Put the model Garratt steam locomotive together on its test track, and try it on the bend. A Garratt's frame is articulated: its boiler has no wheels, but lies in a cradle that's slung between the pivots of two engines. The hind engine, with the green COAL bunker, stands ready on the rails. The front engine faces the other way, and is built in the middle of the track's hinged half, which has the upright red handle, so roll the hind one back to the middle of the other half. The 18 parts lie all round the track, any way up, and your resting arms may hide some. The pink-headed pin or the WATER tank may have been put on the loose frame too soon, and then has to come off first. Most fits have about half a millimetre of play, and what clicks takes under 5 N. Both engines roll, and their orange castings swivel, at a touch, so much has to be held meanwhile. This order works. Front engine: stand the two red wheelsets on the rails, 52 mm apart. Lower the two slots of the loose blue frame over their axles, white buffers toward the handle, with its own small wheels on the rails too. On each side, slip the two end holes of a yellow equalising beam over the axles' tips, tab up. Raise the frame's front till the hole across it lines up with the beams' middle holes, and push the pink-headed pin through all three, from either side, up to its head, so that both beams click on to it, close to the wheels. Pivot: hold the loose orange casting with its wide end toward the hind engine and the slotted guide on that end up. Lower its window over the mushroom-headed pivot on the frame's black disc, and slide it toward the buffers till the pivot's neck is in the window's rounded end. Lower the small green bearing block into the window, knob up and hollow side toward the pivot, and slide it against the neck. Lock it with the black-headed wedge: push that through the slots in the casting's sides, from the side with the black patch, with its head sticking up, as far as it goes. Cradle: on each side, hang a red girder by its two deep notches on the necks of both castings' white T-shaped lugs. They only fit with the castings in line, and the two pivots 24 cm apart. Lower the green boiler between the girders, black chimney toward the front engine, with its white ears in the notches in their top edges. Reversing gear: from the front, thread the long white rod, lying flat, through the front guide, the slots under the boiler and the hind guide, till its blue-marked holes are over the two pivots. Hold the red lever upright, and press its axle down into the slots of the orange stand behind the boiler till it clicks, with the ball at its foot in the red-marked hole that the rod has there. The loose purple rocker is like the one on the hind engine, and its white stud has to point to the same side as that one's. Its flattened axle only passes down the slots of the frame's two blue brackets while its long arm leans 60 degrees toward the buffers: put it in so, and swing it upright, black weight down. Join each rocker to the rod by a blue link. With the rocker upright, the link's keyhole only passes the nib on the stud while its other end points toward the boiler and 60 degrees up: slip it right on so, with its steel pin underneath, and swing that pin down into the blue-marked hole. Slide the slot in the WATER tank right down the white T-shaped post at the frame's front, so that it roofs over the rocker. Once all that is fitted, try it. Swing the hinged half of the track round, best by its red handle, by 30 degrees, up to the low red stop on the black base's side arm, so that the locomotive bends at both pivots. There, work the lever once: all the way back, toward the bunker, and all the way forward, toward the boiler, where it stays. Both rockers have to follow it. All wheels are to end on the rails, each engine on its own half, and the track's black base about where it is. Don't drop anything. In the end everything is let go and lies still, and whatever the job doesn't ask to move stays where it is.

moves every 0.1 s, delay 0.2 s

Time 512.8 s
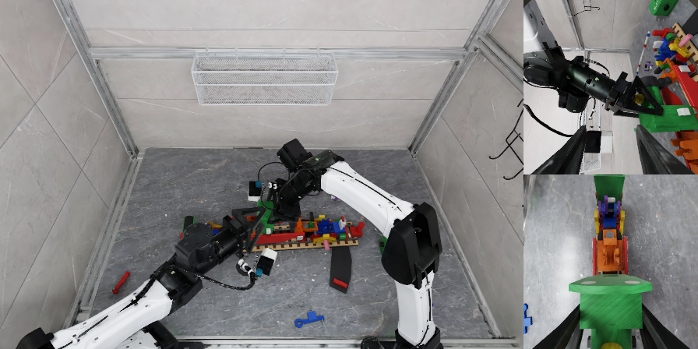C550 R504683364447585502496496600060 L499655345576510564495599489061

R500517501497500497490
R500517501497500497490
R500516501497500497490
R500512501
R501506501
hold
R501497500
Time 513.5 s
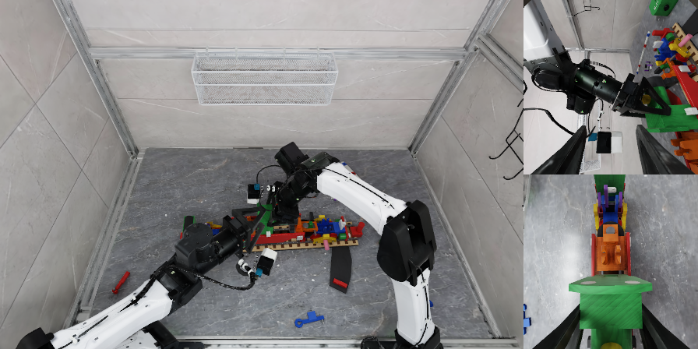C550 R503688364449586499496499600060 L499655345576510564495599489061

R501497500
R501497500
R501497500
R501497500
R501497500
R501497500
R501497500
R501497500
R501498501
R500497500
R500497500
R500497500
R500497500
R500497500
R499498501
R498500502501500502490
R498502502
R497505502
R498507500
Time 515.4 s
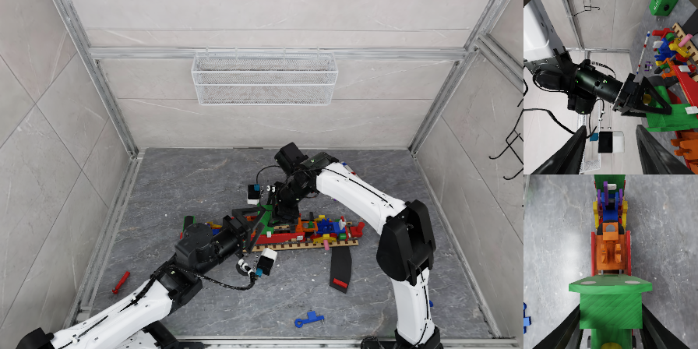C550 R504688364450586499496499600060 L499655345576510564495599489061

R499509499500500501490
R499509499
R499506499
R499506499
R499505499
R499506499
R499506499
R500504499
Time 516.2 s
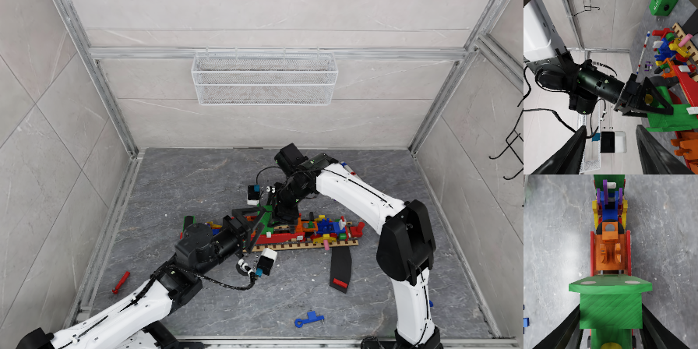C550 R504689364450586499496499600060 L499655345576510564495599489061

hold
hold
hold
hold
R500501500499500500519
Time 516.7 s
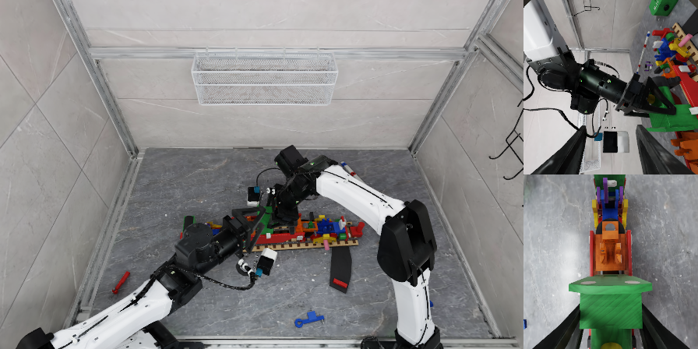C550 R504690364449586499496498600060 L499655345576510564495599489061

R500501500499500500519
R500501499499500500514
R500501498
R501502498
R501502499
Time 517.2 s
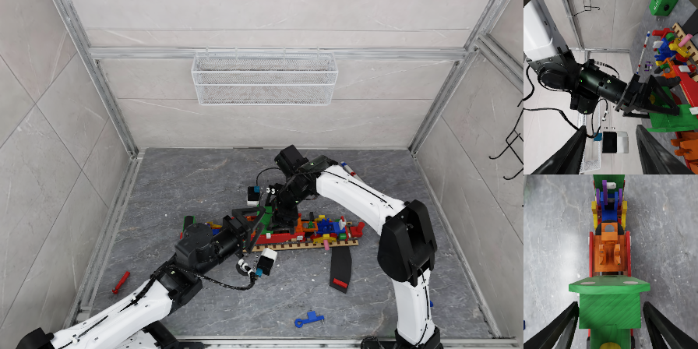C550 R503690364448586500496498600078 L499655345576510564495599489061

R501502499
R501502498
R501502498
R501502499
R501502499
R501502499
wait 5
R502498501
R504495501
R507488501
R510481502
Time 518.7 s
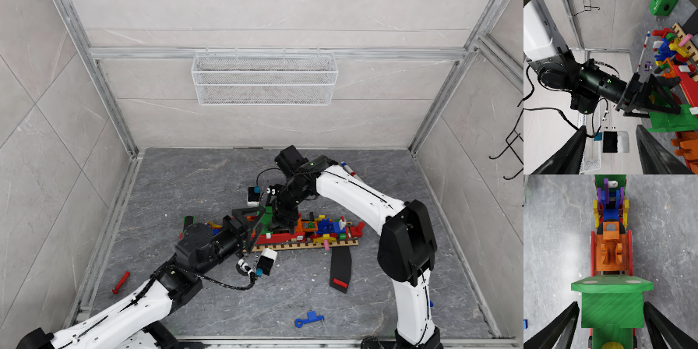C550 R504690363449586498496499600078 L499655345576510564495599489061

R512475504
R513472504503499501500
R518469504503500501500
R522465503503502500500
R531464506502506500500
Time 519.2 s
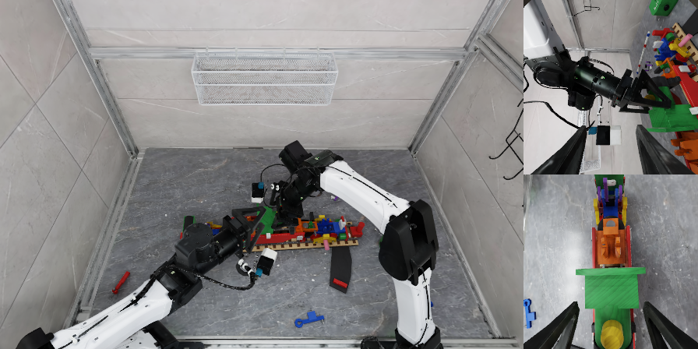C550 R508686364450587497498502600078 L499655345576510564496599489061

R538466508502509499500
R539472507501510498500
R541480508501511497500
R543486509501512496500
R547490510501514495500
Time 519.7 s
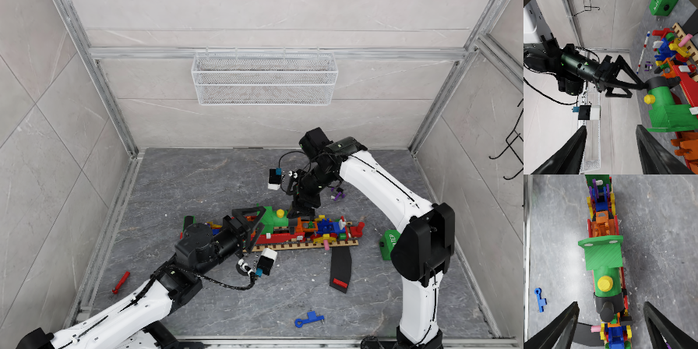C550 R520676367451587502509502600078 L499655345576510564496599489061

R550497510500515494500
R551503509499516493500
R551506509498516493500
R536506506499511494500
R536506506500511494500
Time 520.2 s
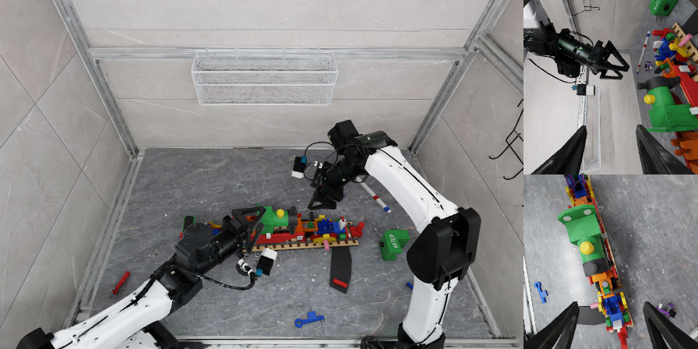C550 R537674373454588510527503596078 L499655345576510564496599489061

R539507506500511494500
R546508508500513493500
R538505509501511494500
R537507510501511494500
R538509509501511494500
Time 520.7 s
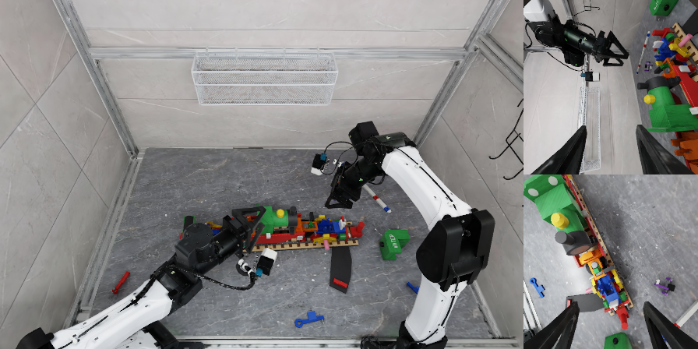C550 R552677376459590513542505591078 L499655345576510564496599489061

R544512511501513494500
R537508510502511494500
R537509510502511494500
R537510510502511493500
R543514511501513493500
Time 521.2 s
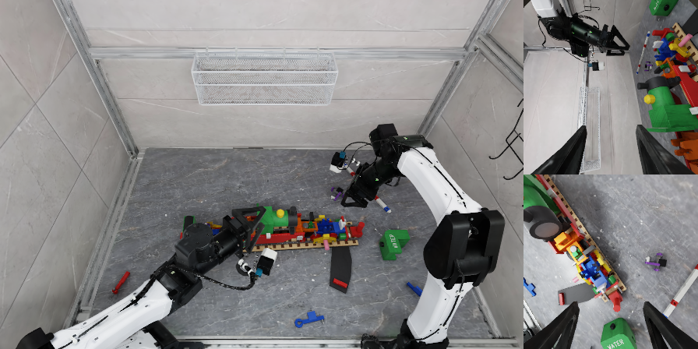C550 R564680379464592516554506584078 L499655345576510564496599489061

R536511510502510494500
R537513510502511494500
R537518510501511493500
R543521511500513493500
R536517510500510494500
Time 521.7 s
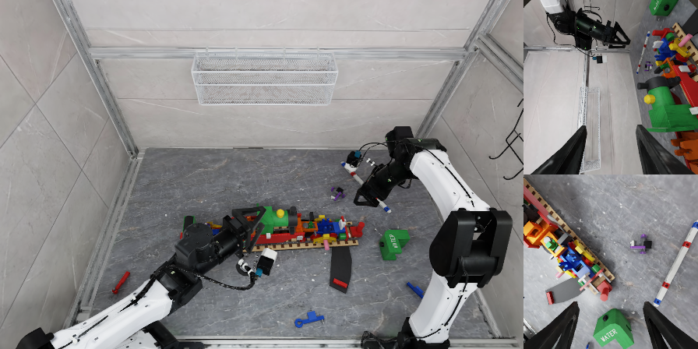C550 R576685382470593520565505576078 L499655345576510564496599489061

R537521511500510494500
R537528511498510494500
R542535511497512493500
R535531509497510494500
R535532509497510494500
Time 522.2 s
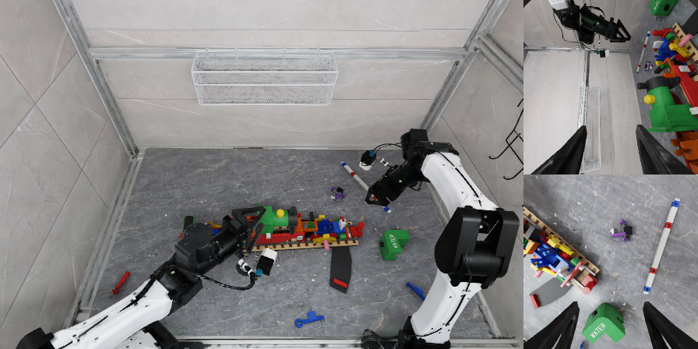C550 R589689386476594525575502566078 L499655345576510564496599489061

R535532510498510494500
R540536510497511494500
R534532507497509494500
R530532506497508494500
R525530506498507494500
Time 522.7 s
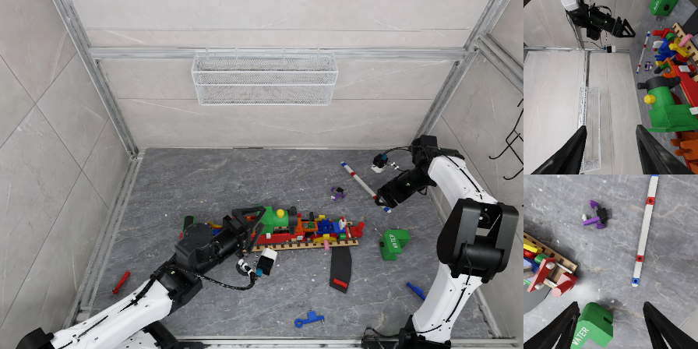C550 R601697389481595525583501556078 L499655345576510564496599489061

R525531505498507495500
R524531504497507495500
R523529503497506495500
R519524503498505495500
R516522502498504496500
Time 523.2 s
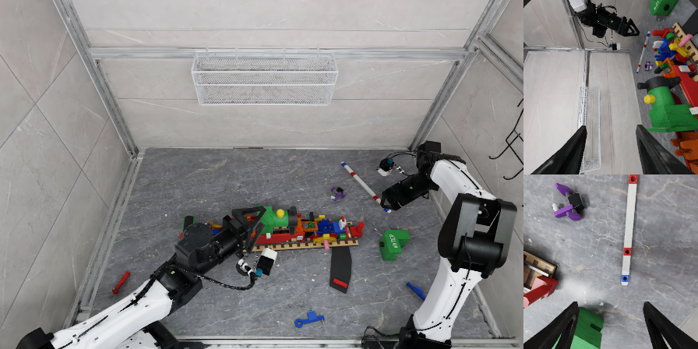C550 R607704391485595526587500550078 L499655345576510564496599489061

R514521501498503496500
R514522500497503496500
R514523499497503496500
R514524499497503496500
R514522499497503496500
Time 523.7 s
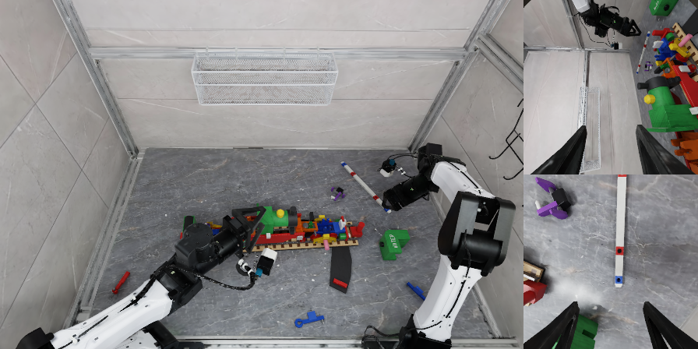C550 R610707392486595527588499548078 L499655345576510564496599489061

R512519499497503496500
R510516498497502496500
R509515498497502496500
R509515498497501497500
R509515498497501497500
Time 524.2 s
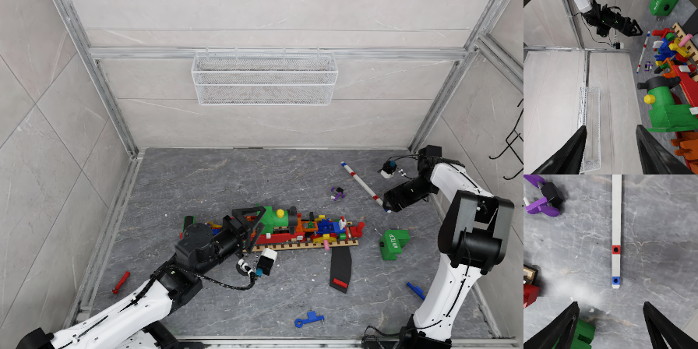C550 R611708392487596527588499547078 L499655345576510564496599489061

R508513497497501497500
R505508498
R503503499
hold
hold
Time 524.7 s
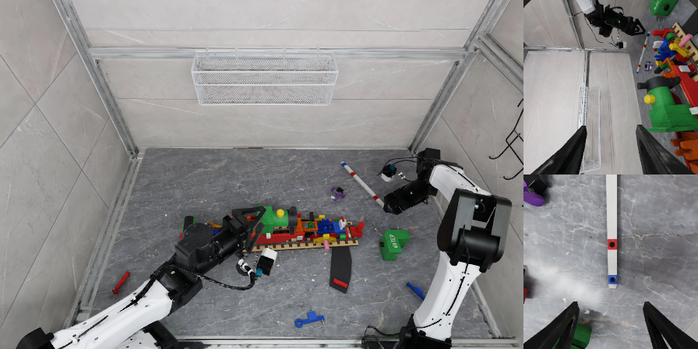C550 R613712391491597524589497545078 L499655345576510564496599489061

hold
hold
R498501501501500500460
R498502503501499500460
R498505504501500500473
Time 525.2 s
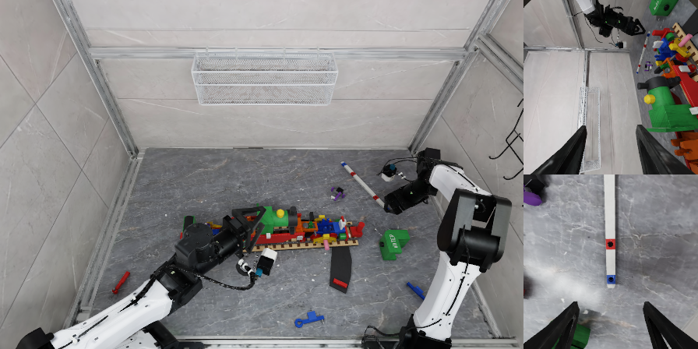C550 R613712392491597524589497545059 L499655345576510564496599489061

R498507505500500500493
R498509505
R498510505
R498511507
R497512508
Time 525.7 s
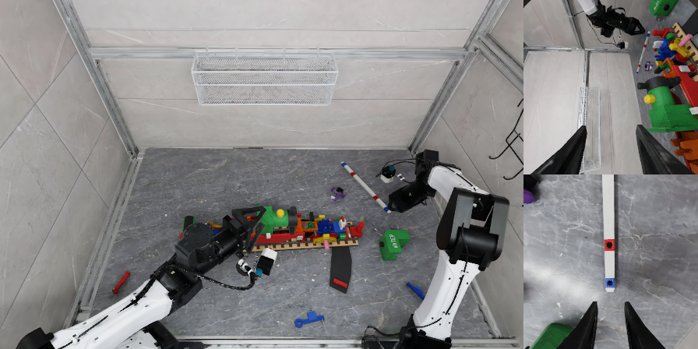C550 R614716392491597524589497545033 L499655345576510564496599489061

R497511508
R496510506
R495509505
R495509504
R495509504
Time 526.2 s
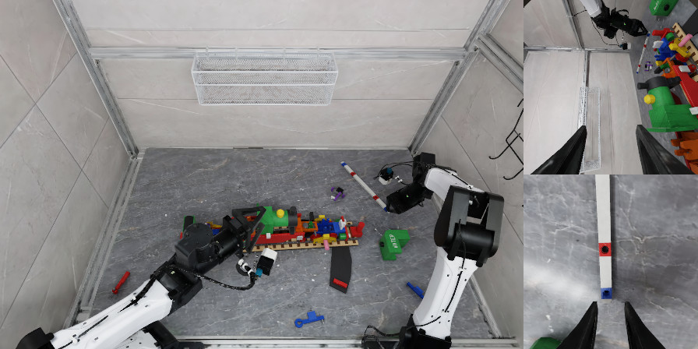C550 R614720394491597524589497545033 L499655345576510564496599489061

R495509502500499501500
R494508500499499501500
R494505500
R494503500
R494501500
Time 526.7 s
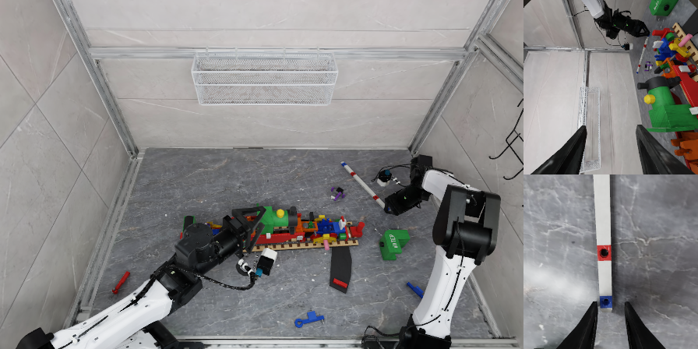C550 R614723394491597524589497545033 L499655345576510564496599489061

R495501500
R495501500
R495501501
R495500501
R496500500
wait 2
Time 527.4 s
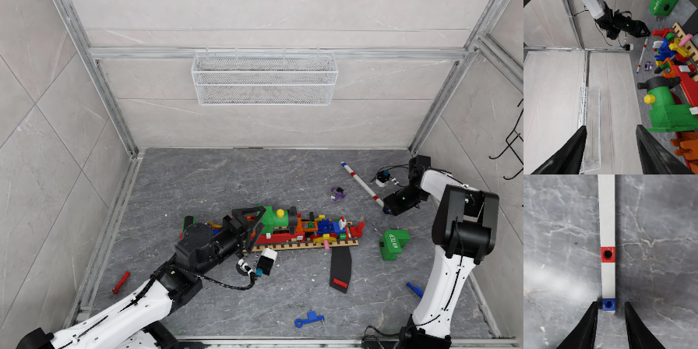C550 R612723394491597523589497546033 L499655345576510564496599489061

hold
R500500500500500501476
R500500500500500501476
R499500500500500501488
hold
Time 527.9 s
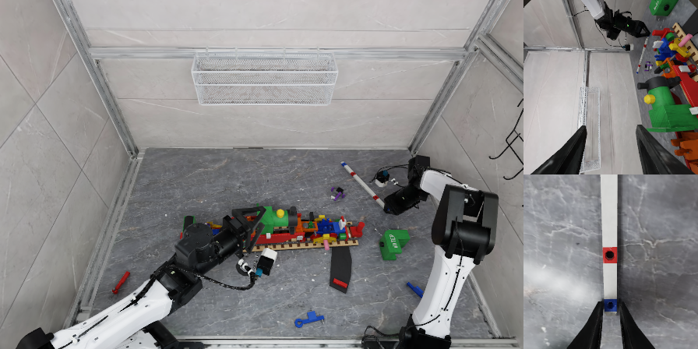C550 R612723394491597523589497546014 L499655345576510564496599489061

hold
hold
R499498501500500500490
R499496500
R500490500
R500484500
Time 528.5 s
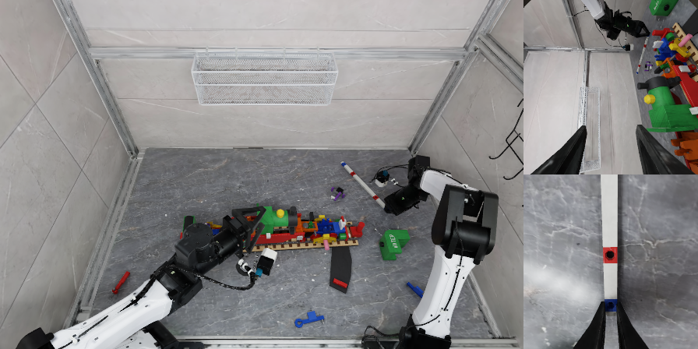C550 R612723394491597523589498546014 L499655345576510564496599489061

R499477498500497500490
R499470497500495500490
R498465493501488499490
R495461491502481499490
R493458488504476498490
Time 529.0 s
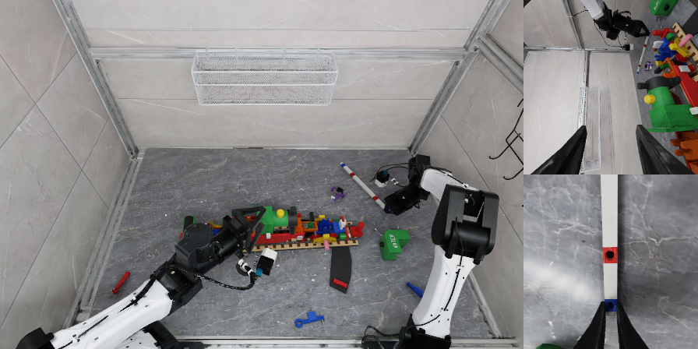C550 R611722392488597520588501548014 L499655345576510564496599489061

R492454488505472498490
R492453488506471499490
R492455487506470499490
R491457486505469499490
R491457485505469499490
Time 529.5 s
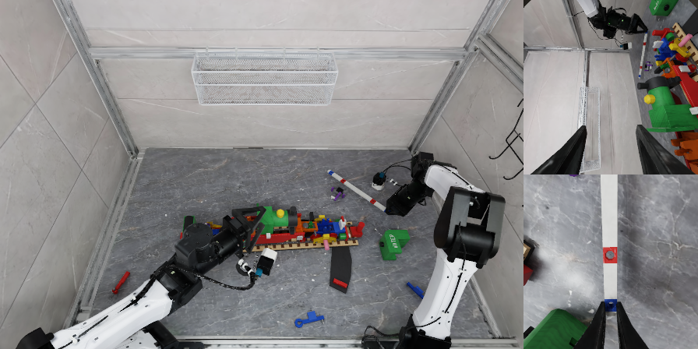C550 R607715386482597515570502572014 L499655345576510564496599489061

R491457484505469499490
R490457483505469500490
R489457481505469500490
R489458481504469500490
R489458480504469500490
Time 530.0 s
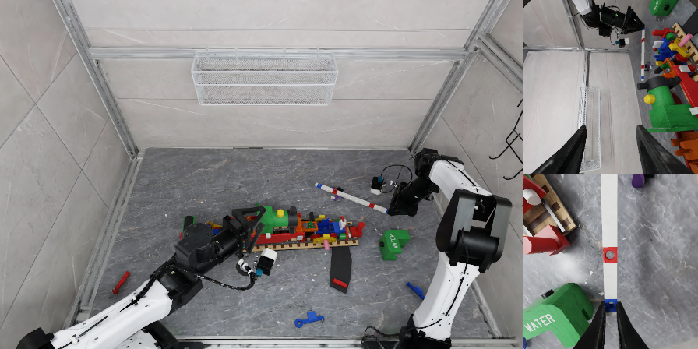C550 R604707380477597509541502591014 L499655345576510564496599489061

R489458479504469500490
R488462478503471500490
R487467479503474500490
R489472483503480500490
R491479487502485500490
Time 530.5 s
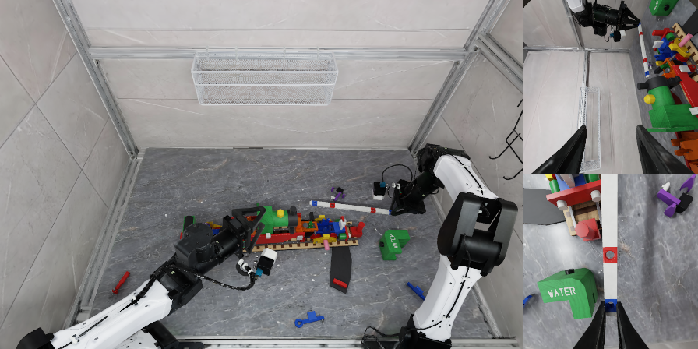C550 R602699374474597503510500599014 L499655345576510564496599489061

R492484490502490500490
R491487491502492500490
R492488491502494500490
R492491491501495500490
R493492493502496499490
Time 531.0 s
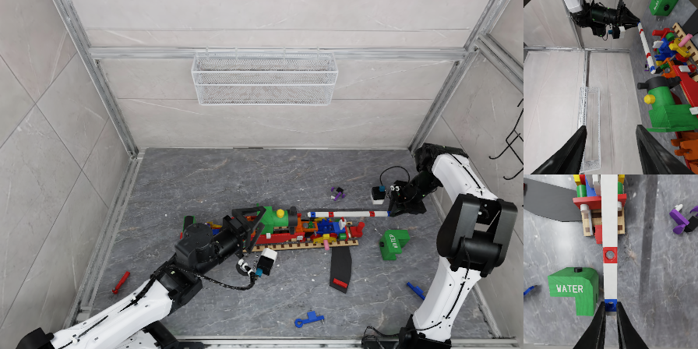C550 R599699372474596500499499600014 L499655345576510564496599489061

R495490494502497499490
R496488494502497499490
R498486495503498499490
R498486494502498499490
R498486494502498499490
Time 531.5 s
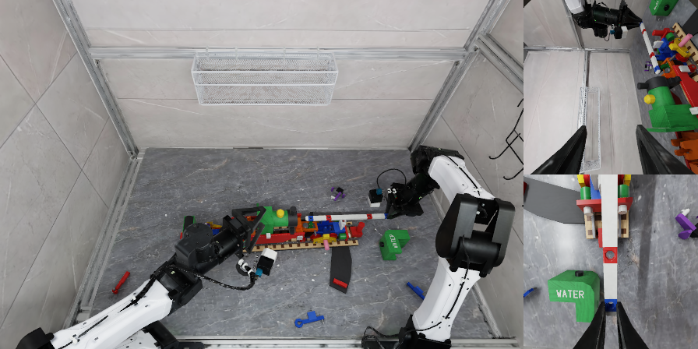C550 R598700372474596500497500600014 L499655345576510564496599489061

R498486494
R498487494
R498492494
R499499494
R500502496
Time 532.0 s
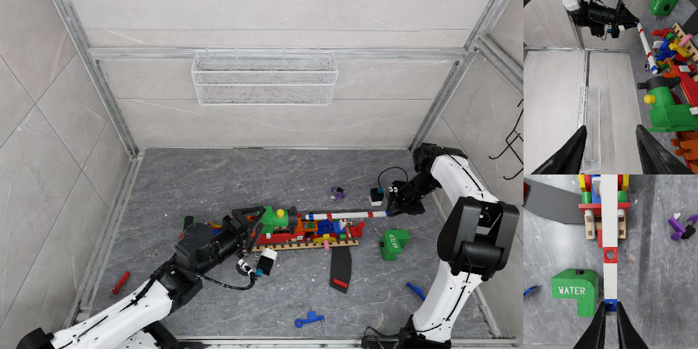C550 R598696371474597503496496600014 L499655345576510564496599489061

R501503498
R501502500
R501502500
R501502500
R501502500
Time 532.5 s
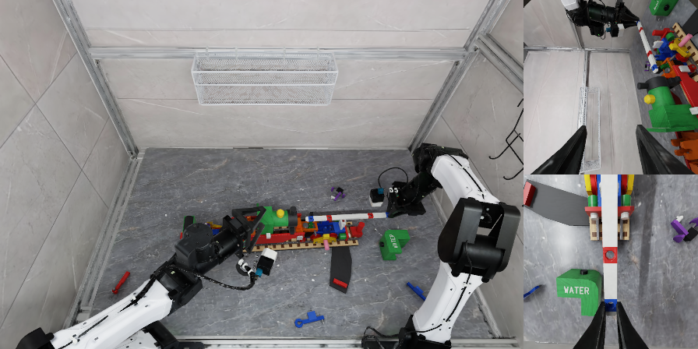C550 R597696370474597501495498600014 L499655345576510564496599489061

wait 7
R499504501
R498507501
R497508501
R497508503
R497508504
R498507504
R499505504
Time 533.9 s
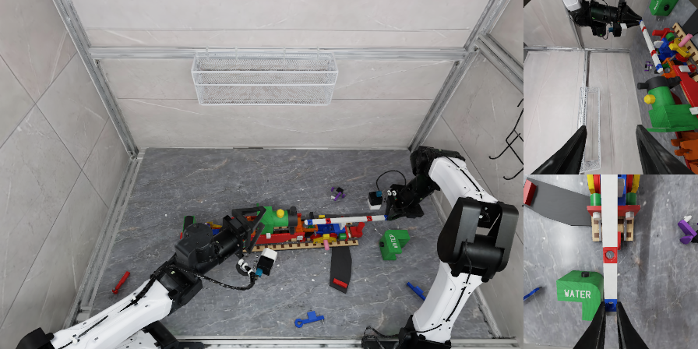C550 R596699369474597500495499600014 L499655345576510564496599489061

R500503504
R500501504
R500501503
R500501503
R500501503
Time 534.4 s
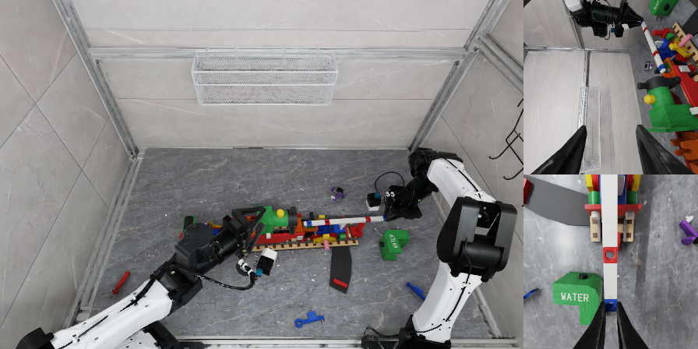C550 R596700370474597500494498600014 L499655345576510564496599489061

R500501502
hold
hold
hold
hold
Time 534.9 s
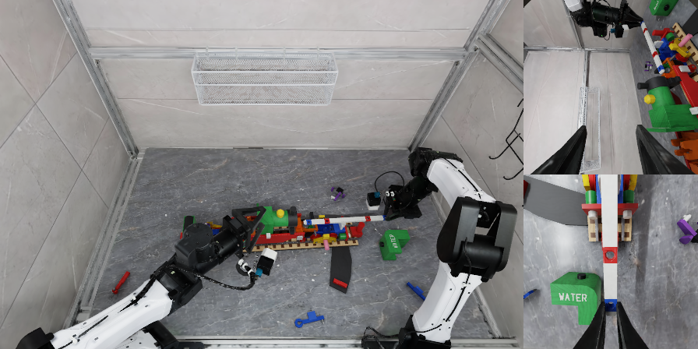C550 R596700370474597501495497600014 L499655345576510564496599489061

hold
R496500500
R494500501501500500490
R492500501
R492499501
R492498502
R493497501
R493496501
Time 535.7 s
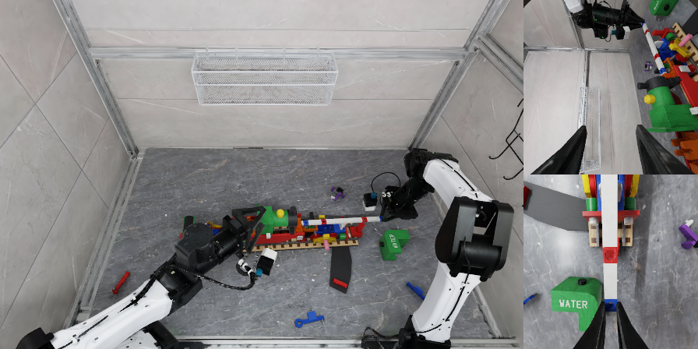C550 R593701370474596500495499600014 L499655345576510564496599489061

R493495501
R494495501
R494494501502501498490
R493494501502501498490
R494494501503501498490
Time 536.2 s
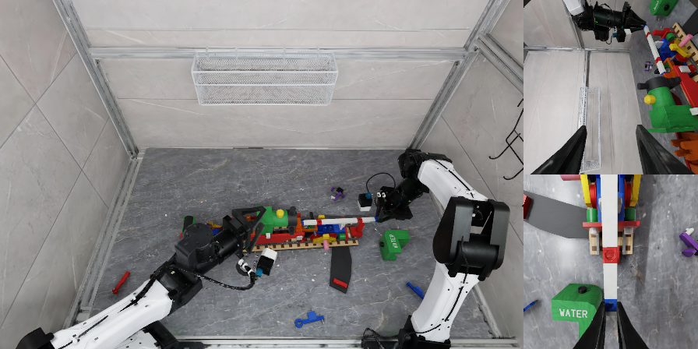C550 R590702370473596499495500600014 L499655345576510564496599489061

R494494501503501498490
R494494501503501498490
R495494501502501498490
R494494501503501498490
R493494501502501498490
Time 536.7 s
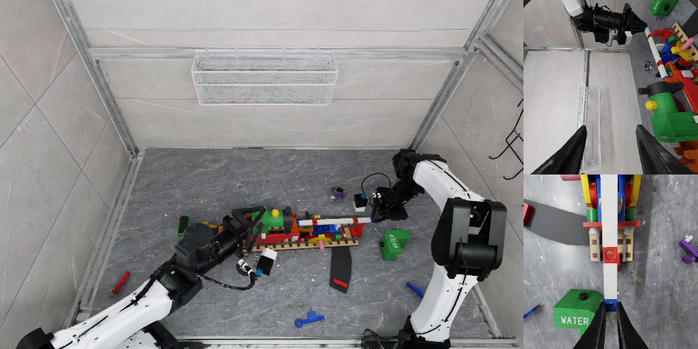C550 R586702369473596499496500600014 L499655345576510564496599489061

R492494501502501498490
R492494502503501498490
R493494502503501498490
R492495502503501499490
R492495502
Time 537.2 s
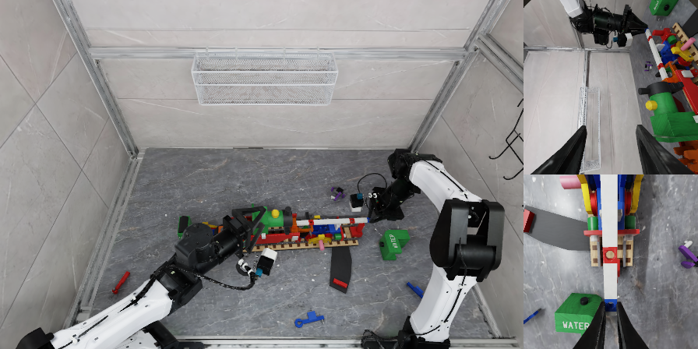C550 R583702369473596499496500600014 L499655345576510564496599489061

R493495502
R492495502
R491495502
R490495502
R491495502
